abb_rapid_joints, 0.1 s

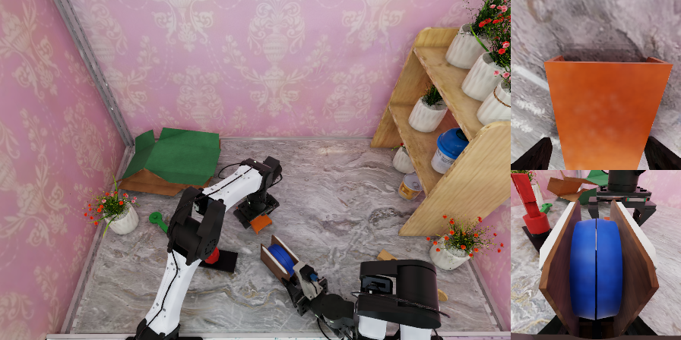R joints 74 110 7 85 34 10, 178 -29 45, 75 60 -28, 62 -78 0, 44. L joints -32 133 108 -65 -1 -71, 377 67 17, -1 0 -100, 62 -78 -1, 87. Camera -117 69 891, 62 0 -78, 0 -100 0
T_ROB_R: MoveAbsJ [73.6,109.6,6.9,84.6,33.7,10.2], vmax, fine, tool0;
T_ROB_R: g_MoveTo 43.8;
T_ROB_L: MoveAbsJ [-32.3,132.9,108.1,-65.4,-0.7,-71.0], vmax, fine, tool0;
T_ROB_L: g_MoveTo 87.4;

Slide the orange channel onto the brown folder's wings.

T_ROB_R: MoveAbsJ [73.6,108.8,6.8,83.1,33.4,10.4], vmax, fine, tool0;
T_ROB_R: g_MoveTo 38.6;
T_ROB_L: MoveAbsJ [-30.8,134.0,110.1,-66.5,-0.7,-69.1], vmax, fine, tool0;
T_ROB_L: g_MoveTo 88.1;
